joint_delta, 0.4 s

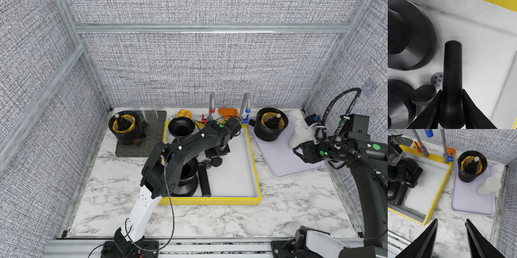R joints -14 64 71 -62 -22 -27, 280 -307 259, 60 23 -77, 34 -94 -1, 50. L joints -45 129 113 -61 -14 -57, 376 -15 84, 32 2 -95, 23 -97 5, 35. Camera -132 76 862, 64 0 -77, 0 -100 0

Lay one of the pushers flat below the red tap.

R500500500500500500501 L513525493535432497465
